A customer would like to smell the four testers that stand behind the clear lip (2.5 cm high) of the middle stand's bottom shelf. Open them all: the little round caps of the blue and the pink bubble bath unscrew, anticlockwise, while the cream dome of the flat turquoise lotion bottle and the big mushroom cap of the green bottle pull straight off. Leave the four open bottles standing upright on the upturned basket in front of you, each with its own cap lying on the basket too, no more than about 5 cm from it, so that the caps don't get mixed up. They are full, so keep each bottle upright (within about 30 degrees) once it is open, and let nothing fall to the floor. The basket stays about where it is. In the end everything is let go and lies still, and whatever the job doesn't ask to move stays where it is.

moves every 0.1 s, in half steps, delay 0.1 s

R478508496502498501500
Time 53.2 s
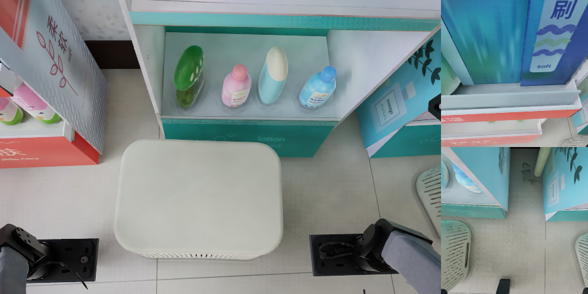C572 R591600300495589545600502506092 L411599295499556583600498502092

R459518491504496501500
R421536500520488503500
R399544513536484503500
R388548532550480507500 L522504495
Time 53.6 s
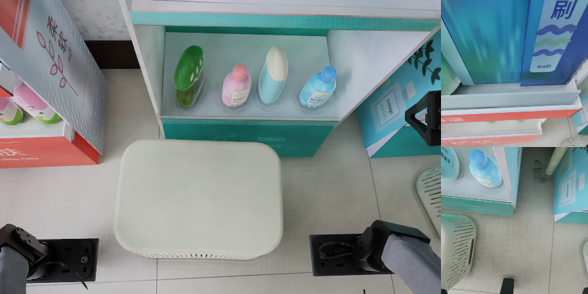C572 R585604298492590544599502512092 L411599295499556583600498502092

R389542553559482513500 L542508488
R393534569563486521495 L580514478496500499500
R393524575564488525495 L586516473490490497500
R428496568552498522500 L549504480497478497500
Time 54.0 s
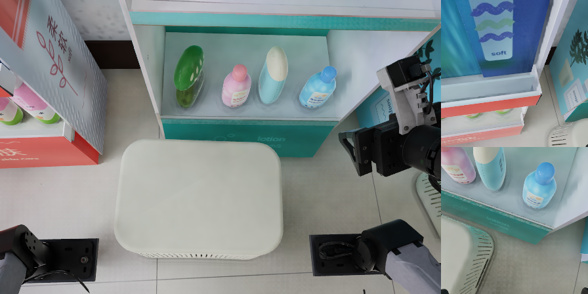C572 R563620298477578558593500537089 L425602293512559580599498486092

R429484566551500526500 L529512485475454493495
R421482564554496529500 L538518483455446490495
R407502554552488528500 L581522476433468488493
R404500549550488530500 L593530469423478486495
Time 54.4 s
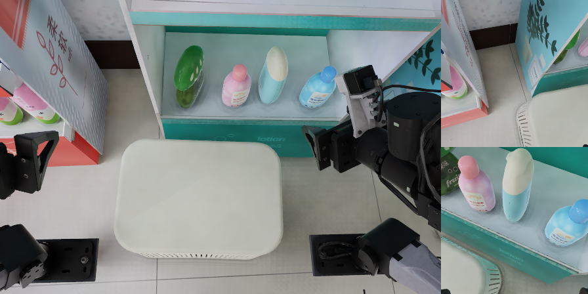C572 R553626304469567567590499543088 L442604288521569570597492479088

R410480553551490534500 L601532456415500484492
R412472551550492536500 L627530436409530478495
R419474549547492535495 L631528429416540480495
R420474543543492532495 L627522428426542482500
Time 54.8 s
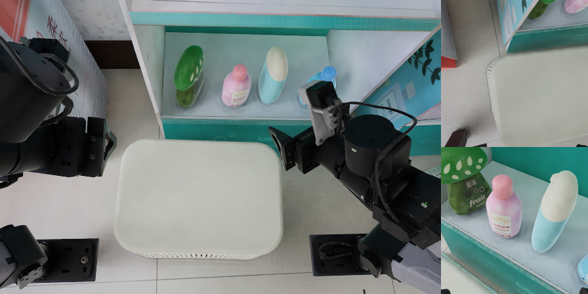C572 R539635308456552573585499552088 L460610287521590538598483487079

R426466538543492532500 L602512434452532487500
R428458537543492534500 L584504440470524490500
R434458532541492532500 L547494455484512492500
R436452533541492534500 L525488476491504494500
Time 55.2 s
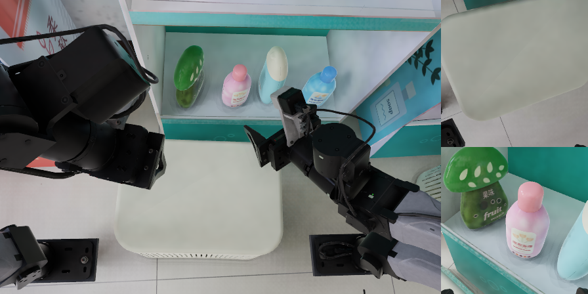C572 R528643312448541575582500557084 L478615279528596506594474477077

R437456529539490531500 L513486491496498493500
R439458527539490531500 L510486494497500495500
R438460525537490531500 L510488494497500495500
R434460524537488533500 L510488494497500495500
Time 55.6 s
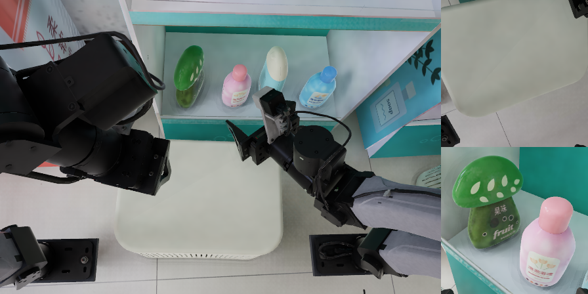C572 R519648317443531576580499560084 L479615278529596504593473477077

R433462534535490530500 L508492494
R429460543534490530500 L505496495
R424452554532490529500 L503500497
R427452555528490526500
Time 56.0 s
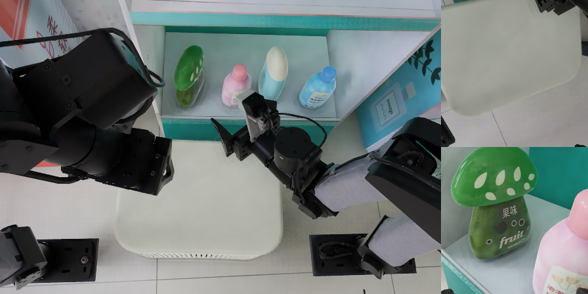C572 R512655322440524577579499562084 L481614277531595504593470478077

R449452536522492520500
R469456517516494517500
R484460506513494512500
R486466505511494511500
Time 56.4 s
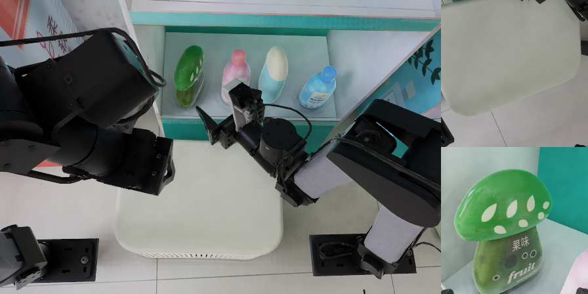C572 R505653326438516577577500563084 L481614277531595503593470478077

R486470505512494509500
R486470505510496509500
R488476505509496506500
R493484504507498504500
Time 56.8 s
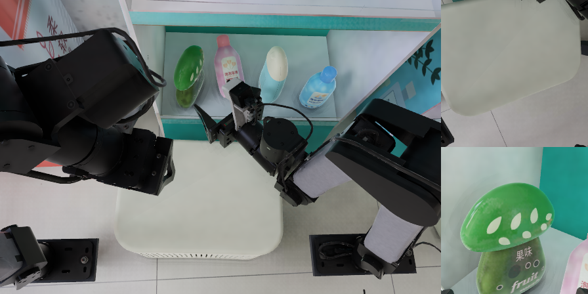C572 R504650327436511576576501564084 L481614277531595503593470478077

R498494501
hold
hold
hold
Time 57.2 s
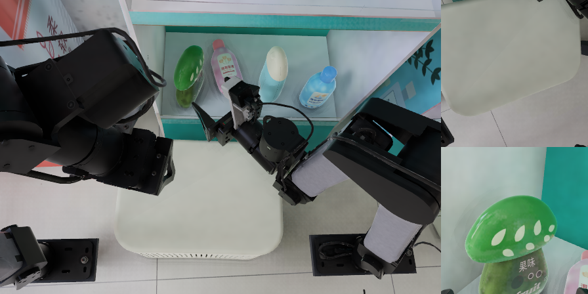C572 R503649327435508575576500565084 L481614277531595503593470478077

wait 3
R495504495498508499495
R489504487496514499495
R474510481496536499495
R461518477493554496500
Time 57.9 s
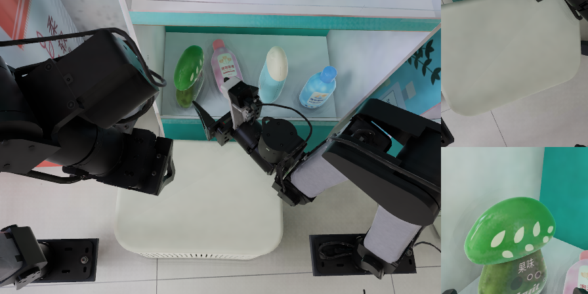C572 R502648326437507577577500563079 L481614277531595503593470478077

R463530482491568496500
R484538492487576494500
R513546506486568492500
R527548509488554491500
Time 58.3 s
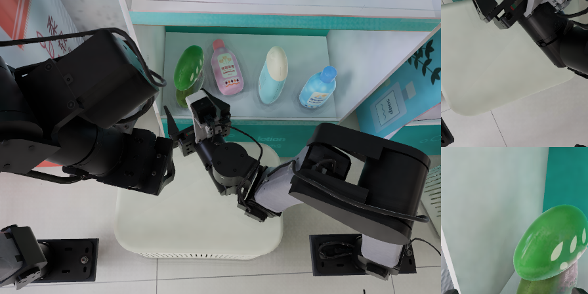C572 R490648321455506589589501545077 L481614277531595503593470478077

R533544507490538491500
R526538503492524492500
R521526499493516494500
R513520497493512494500
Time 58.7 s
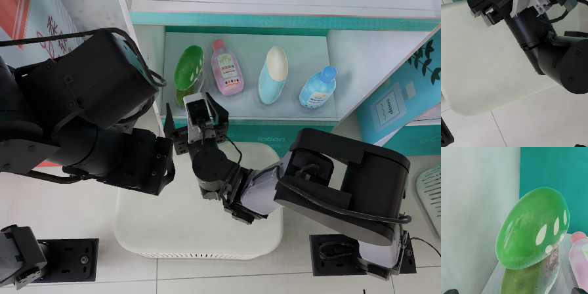C572 R492651323470509595595500531077 L481614277531595503593470478077

R509518496493508494500
R507518496495508495500
R506516493495506497500
R503510495
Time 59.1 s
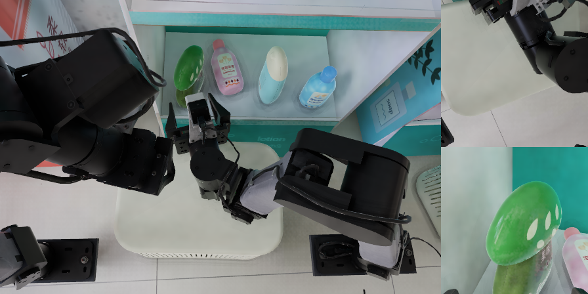C572 R493652323473510596596499527077 L481614277531595503593470478077

R501508496
hold
hold
hold
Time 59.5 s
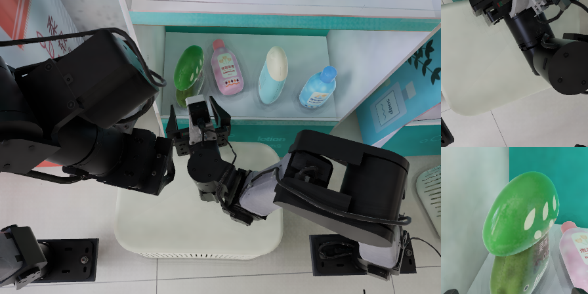C572 R494654323475512596597499525077 L481614277531595503593470478077

R498496499
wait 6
R495506519502502501500
R491514541502508501500
R489524563501512498500
R496532578501516498500
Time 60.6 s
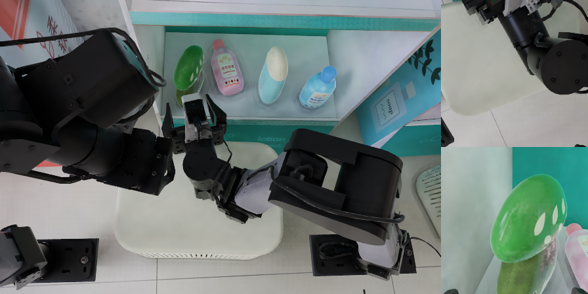C572 R491654325475511596597500525077 L481614277531595503593470478077

R506532578499516496500
R506534570498514493500
R509530552498510493500
R508528541498508493500
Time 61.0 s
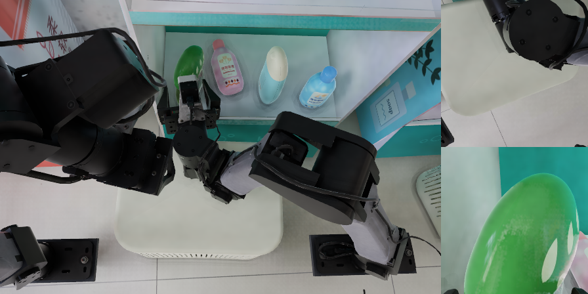C572 R490656336483510598599502517077 L481614277531595503593470478077

R512526526498506493500
R512522518496504491500
R511520511498502491500
R511516511498502493500
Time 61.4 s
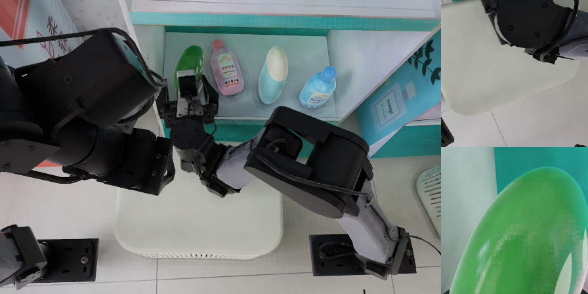C572 R489658338485510598599501515077 L481614277531595503593470478077

R511516511498502493500
R511516511498502493500
R510514511498502493460
R505512505499500496460
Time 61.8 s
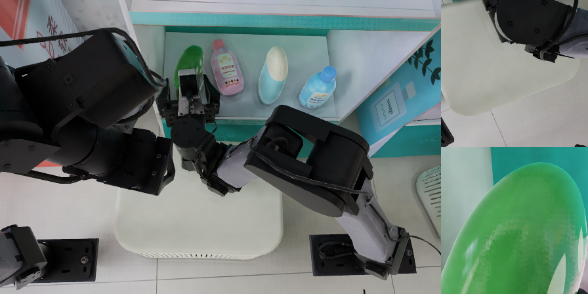C572 R491659339486511598599500514068 L481614277531595503593470478077

R499506502499498498460
R498506499499498498460
R500504500499500498460
R500504500499500498460
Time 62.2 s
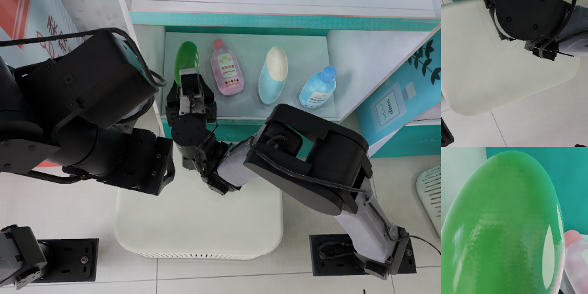C572 R491659340487511599599500513048 L481614277531595503593470478077

R500504500
R500504500
R500504500
R500504500
R501504498
R501504498
R501504498
R501504498
R500504500
R501504498
R501504498
R502504499
R501504498
R502504499501500498514
R501504498501500498506
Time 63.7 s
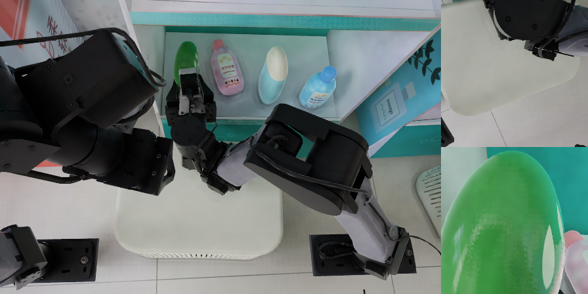C572 R491659340487511599599499513048 L481614277531595503593470478077

R501504498
R500494500
R498484499504498507500
R498484501504498507500
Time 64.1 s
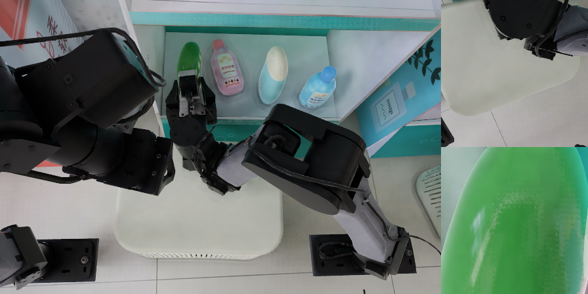C572 R491662340488513598599496513053 L481614277531595503593470478077

R498484499504498507500
R498484499504498507513
R498486499502498507513
R500488500503500505508
R502492501
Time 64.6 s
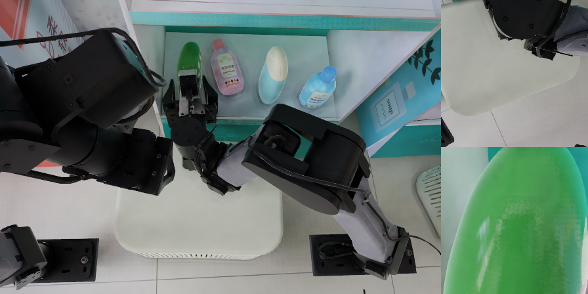C572 R491661340487512598599498513066 L481614277531595503593470478077

R502494501
R502496501
hold
hold
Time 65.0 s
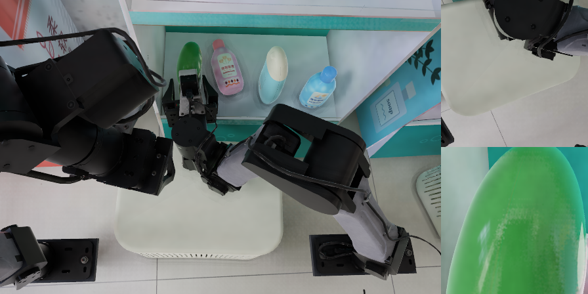C572 R491660340487511598599499513066 L481614277531595503593470478077

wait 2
R504496507
R509494515500504500500
R508494517
R508494519
R501494513
R496494507
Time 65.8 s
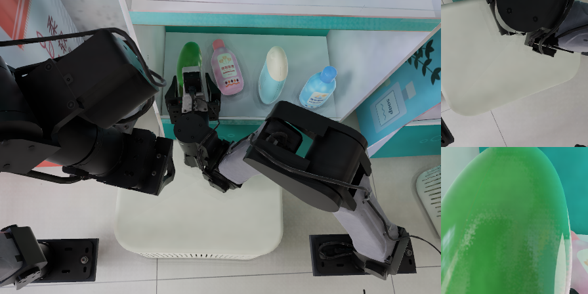C572 R493660342489511599599499511066 L481614277531595503593470478077

R493494504
R493494502
R493494502500500500460
R493494502500500500460
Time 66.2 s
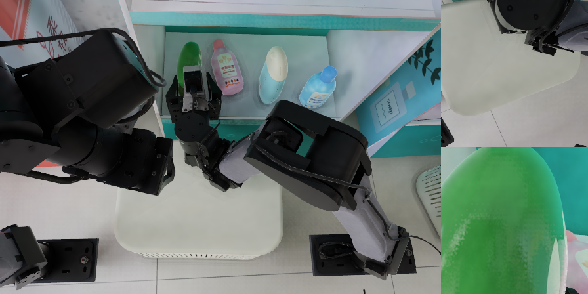C572 R493660342489511599599499512058 L481614277531595503593470478077

R495494503500502500460
R495494503500502500460
R495494503500502500460
R495494503500500500460
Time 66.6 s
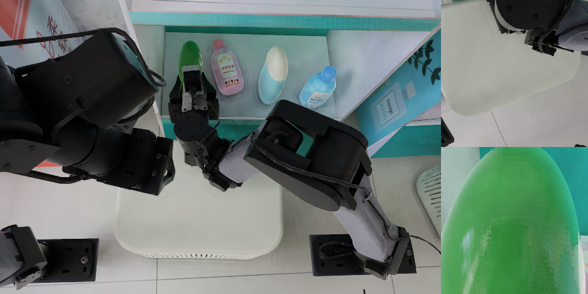C572 R492660342488512599599498512047 L481614277531595503593470478077

R498474501
R500452500
R507416489
R511380480
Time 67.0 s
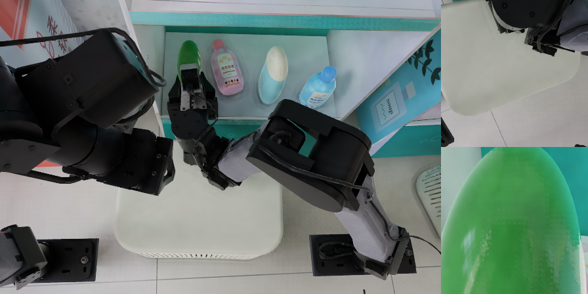C572 R492660342489514598599495512047 L481614277531595503593470478077

R518362457506498510490
R522362440509496513490
R521396398508486510490
R515428365505478503490
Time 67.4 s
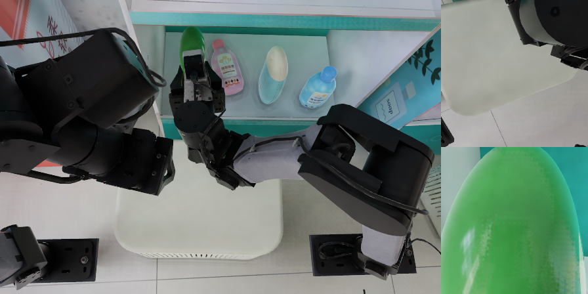C572 R495643337486514598599495515047 L481614277531595503593470478077

R513456342504466499490
R512464338506458502490
R518472347507450506490
R517478358508442508490
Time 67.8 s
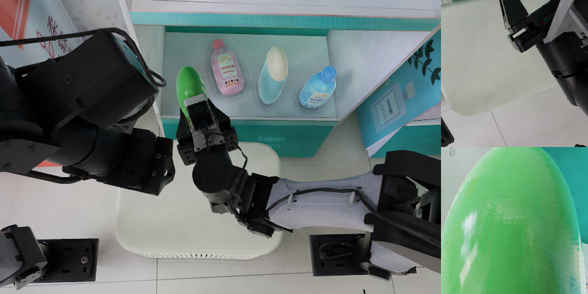C572 R497640311467517593593489535047 L481614277531595503593470478077

R508484378507446514490
R498482392507450520490
R488480422506466524490
R485478448505480528490
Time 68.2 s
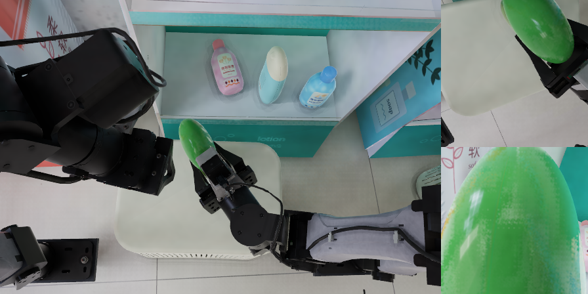C572 R500646292445521581579482559047 L481614277531595503593470478077

R486466476504492530490 L513502507499484502500
R491466487503498528490 L525506515498466501500
R498466493502500523490 L546512529497436505500
R499466496502500523490 L562518546496410507500
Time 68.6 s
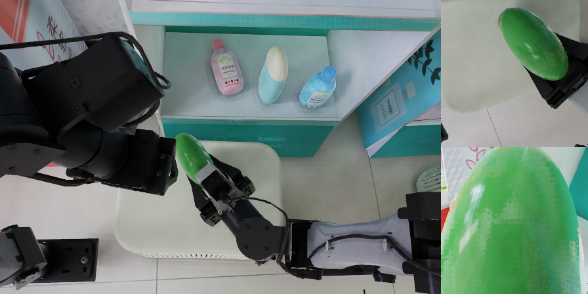C572 R498646288440519577576484563047 L482614276530595503595471486077

R501468496503500521490 L572518556498400506500
R501468496503500521490 L573518561499396504500
R501470496503500519490 L558518555502412501500
R498472499502502517490 L546518545504430499500
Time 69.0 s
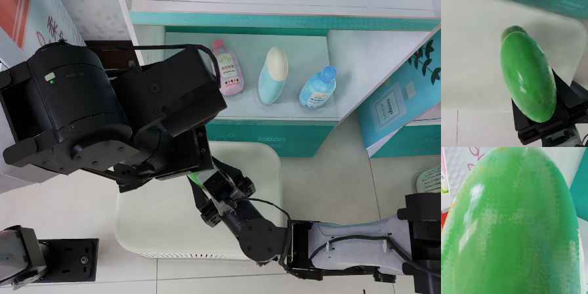C572 R498645287439518577576485564047 L491618280521597508595477522077

R498476501502502515490 L527514532506454500500
R499482502501502513490 L518506525507472498500
R499488502500502508490 L513500522509484498500
R501494502 L511498520509490498500
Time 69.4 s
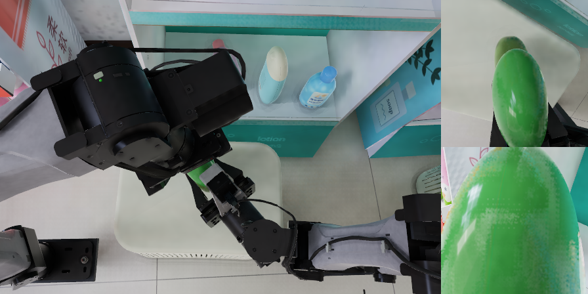C572 R498642287438513577577490563047 L495620284517598512586479547077

R500498500 L511500520509494498500
L512500518509496498500
L510502515506498500500
L508502510
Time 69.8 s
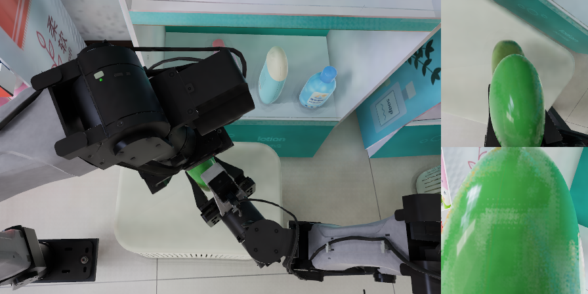C572 R498642287438512578577491563047 L496620285517597515584478549077

L505500505
hold
hold
hold
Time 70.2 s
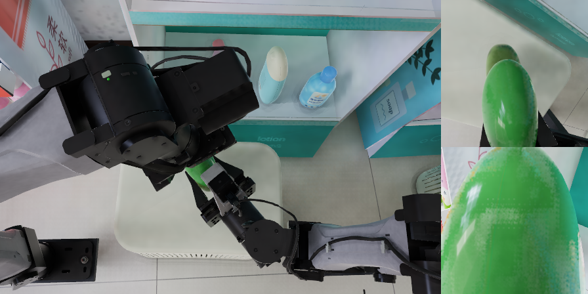C572 R498642287438512578577491563047 L497620286517597516584477549077

hold
L502526499494496509500
L504554499489490518500
L504574501488490524500
L499578502487492527500
L494552500491494518500
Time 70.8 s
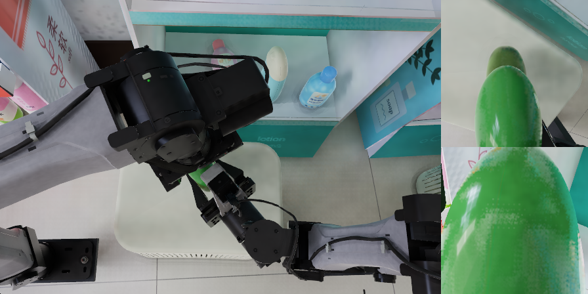C572 R498642287438513578577490563047 L499627287510599513584485553077

L490530497493496513500
L486512496497496505500
L486510496497498505500
R500496500 L486510496497498505500
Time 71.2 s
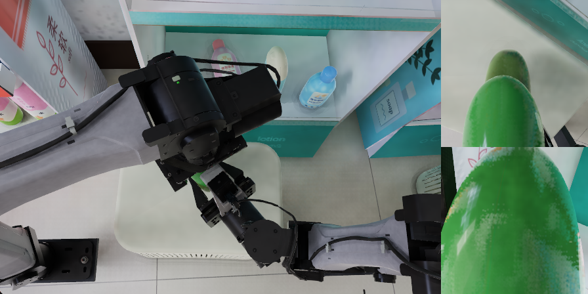C572 R498643287438513578577490563047 L500631287506599511583489554077

R500496500 L486510496497498505500
R500496500 L487510494497498505500
R500496500 L487510494497498505500
R500496500 L489506495497500503460
L493502496499500504460
L495500497499500502460
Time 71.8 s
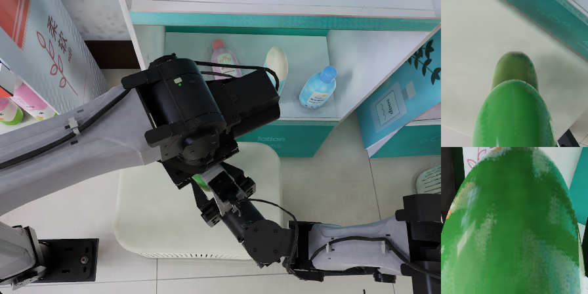C572 R498642287439513578577490563047 L499632287504599510583491555057

R496498499 L500498500500500500460
R496498499 L499498502500500500460
R496498499 L500498500500500500460
R498500499 L501490498
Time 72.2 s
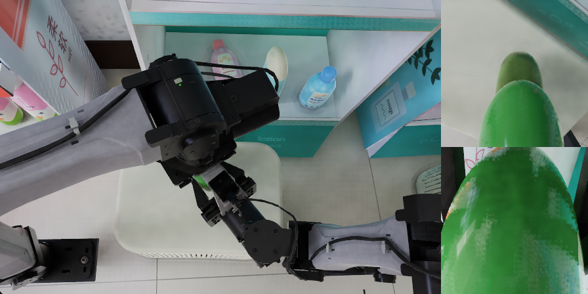C572 R499642287439513578578490562047 L498632286503599510583492555050

R498504499 L499484498
R498508499 L498476499
R498510499 L498468499
R500516500 L496466499
R502524501 L496468501
R502532501500500494490 L498474499
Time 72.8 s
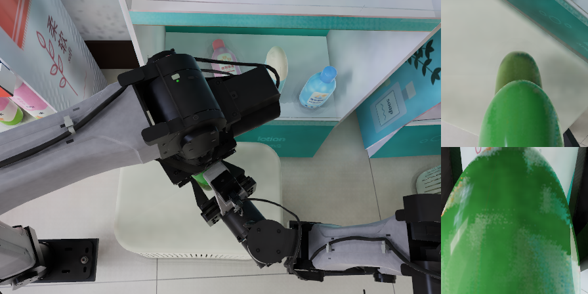C572 R498640287438510578578493562047 L498630286503599510583492555050

R502536501501500490490 L500478500
R504538501499500487490 L501482498
R504538501499500487490 L502482499
R506538502500500485490 L502482499
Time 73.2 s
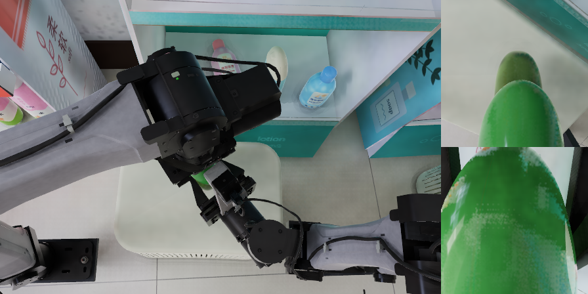C572 R498639287438508578578495562046 L497630287502599510583493556050

R506538502500500485490 L502482499
R506538502500500485490 L502482499
R506540500498500483490 L503484497
R506540500498498483490 L505486497500504494490
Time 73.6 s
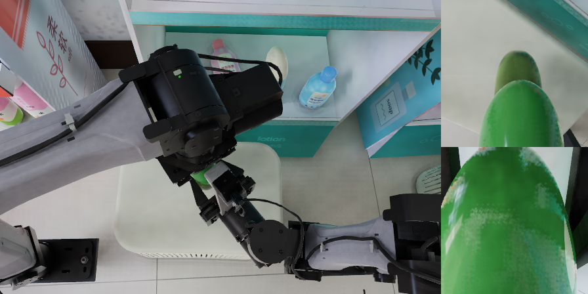C572 R497639287438506578578497562046 L497629286501600510583494556050

R506540500499500481490 L504486499500502494490
R507540498499500481490 L505486497502502494490
R507538498499498481490 L505486497502504494490
R508536500499500481490 L505488497502502494490
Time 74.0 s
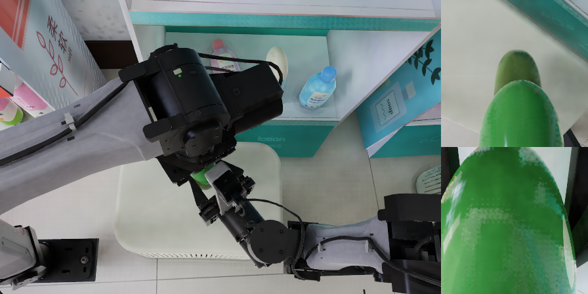C572 R497639287438505578578498562046 L497629286501600509583494556050

R508536500499500481490 L504488501
R507538498499498481490 L504490499
R509538498499500481490 L504490499
R509538498499500481490 L502492499
R509538498499498481490 L502492501
R508538500499500481490 L502492501
R508538500499500481490 L502492501
R507538498499498481490 L501492502
R509538498499500479490 L501492502
R507538498499500479490 L502492501
R507538498499500479490 L502492501
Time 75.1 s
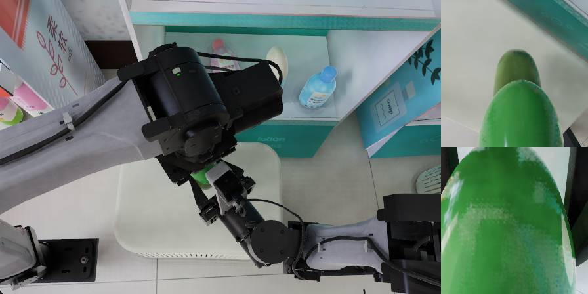C572 R497639287438505578578498562046 L497628286501600509583494556050

R508540500499500479490 L502494501
R508538500499500479490
R500506500 L499520502497498505490
R488466505501500513490 L509538488487498509490
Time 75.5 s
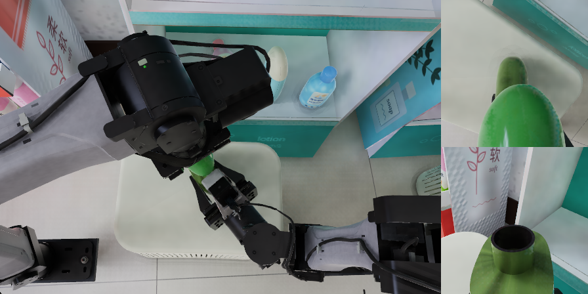C572 R500650286439518577576484564046 L496622288507599515583486554050

R484442506501502527490 L504546491488498513490
R484438506502502530490 L501544498492498514490
R484440506502502530490 L501544498492496514490
R484440506502502530490 L501540498493498513490
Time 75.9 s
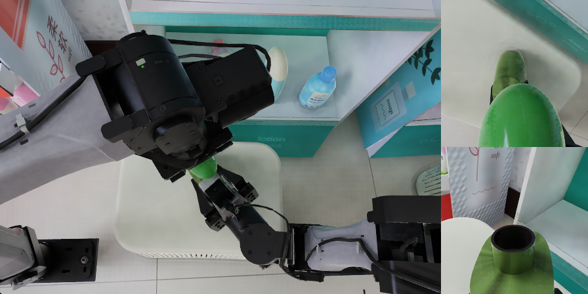C572 R501652286439521577574482564046 L497622287509599513583486554050

R484440506501502529490 L501538498493498513490
R500500500500500500490 L500500500500500500490
hold
hold
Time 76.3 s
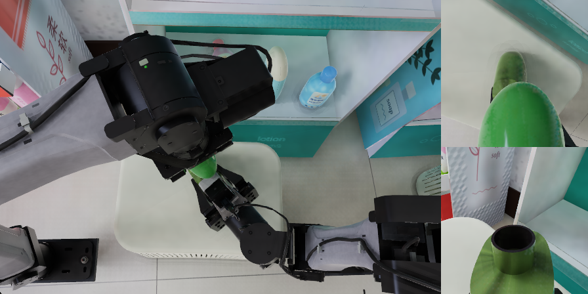C572 R501652286439521576574482564046 L497622287508599513583486554050

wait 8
R498490501496500507490 L484500506
R497482505494502515490 L465500514
R494472507491502525490 L435522512497514503490
R494460509487502534490 L408544505497528505490
R496458509488502536490 L388576501496562514490
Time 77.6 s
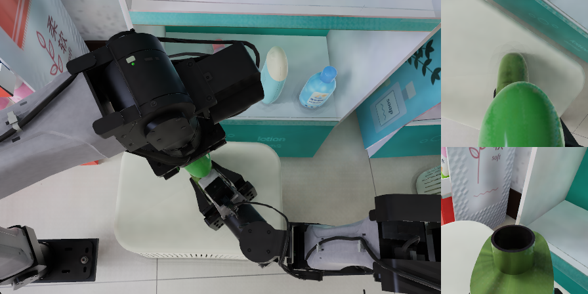C572 R500651287438520576575486565046 L493624288508599511585487551050

R498462506489502532490 L387590505500590515490
R502484501492500521490 L399604515503606513490
R504496499493500511490 L409614522507614512490
R506496500496502509490 L434618524510594511490
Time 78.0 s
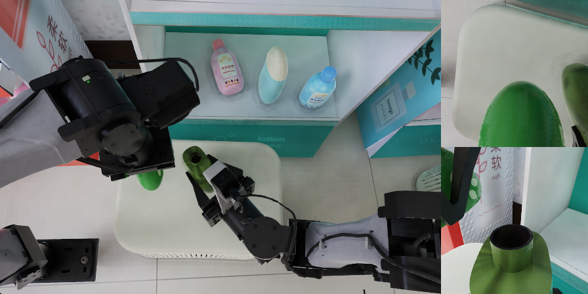C572 R498646287436515576576497565046 L476640286505600504598495517050

R508492502495504511490 L447626521509570515490
R510498503497502505490 L480602530514542504490
R510502501 L495588536515524500490
R510502501 L497572534514510502490
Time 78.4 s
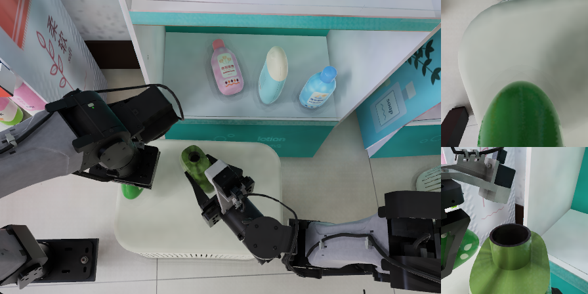C572 R498645287436514575576500565046 L468656285501600500599499484050

R508504500 L492560529512504503490
R508508500 L489538526512500503490
R508510500 L484522521509498504490
R508510500 L481514518509498506490
